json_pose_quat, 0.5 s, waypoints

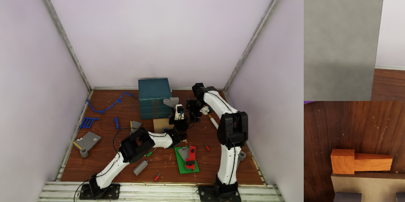R 428 -204 95, 9 20 -98, -99 -5 -10, 98. L 427 -101 159, 99 11 2, 11 -99 2, 23. Camera -110 35 874, 64 1 -77, 2 -100 0
{"right": {"position": [0.428, -0.204, 0.095], "rotation": [0.104, -0.725, 0.680, 0.038], "gripper": 0.098}, "left": {"position": [0.427, -0.101, 0.159], "rotation": [0.033, -0.699, -0.045, -0.713], "gripper": 0.023}}

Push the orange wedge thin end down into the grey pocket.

{"right": {"position": [0.423, -0.205, 0.093], "rotation": [0.092, -0.722, 0.684, 0.043]}, "left": {"position": [0.427, -0.102, 0.155], "rotation": [0.032, -0.702, -0.037, -0.710], "gripper": 0.000}}
